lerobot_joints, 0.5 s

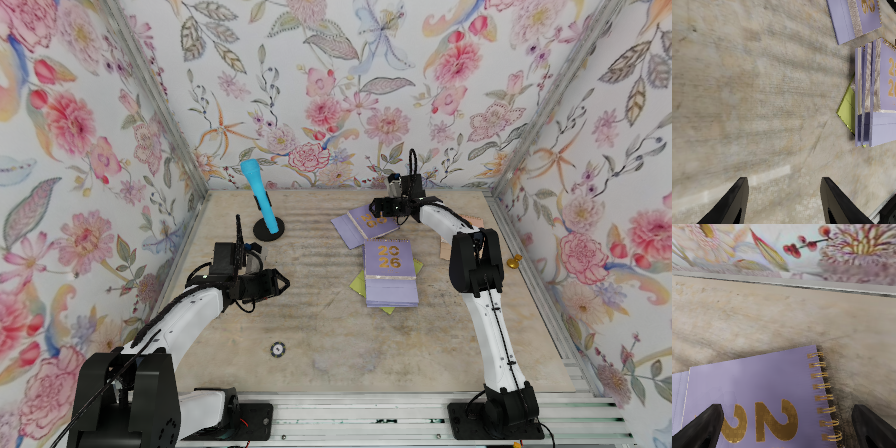R joints 12 152 128 -21 -17 7, 642 -111 39, 60 44 -67, 33 -90 -29, 89. L joints -1 77 41 -25 31 -16, 297 212 97, 41 -52 -75, -1 -82 57, 50. Camera -61 60 798, 64 0 -77, 0 -100 0
{"right_j1.pos": 12.3, "right_j2.pos": 151.9, "right_j3.pos": 127.9, "right_j4.pos": -20.5, "right_j5.pos": -17.1, "right_j6.pos": 6.6, "right_grip.pos": 97, "left_j1.pos": -0.5, "left_j2.pos": 76.5, "left_j3.pos": 40.7, "left_j4.pos": -25.0, "left_j5.pos": 31.2, "left_j6.pos": -16.4, "left_grip.pos": 54}

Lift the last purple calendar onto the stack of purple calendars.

{"right_j1.pos": 12.5, "right_j2.pos": 153.0, "right_j3.pos": 127.4, "right_j4.pos": -18.0, "right_j5.pos": -17.0, "right_j6.pos": 6.5, "right_grip.pos": 97, "left_j1.pos": -0.5, "left_j2.pos": 76.5, "left_j3.pos": 40.7, "left_j4.pos": -25.0, "left_j5.pos": 31.2, "left_j6.pos": -16.4, "left_grip.pos": 53}
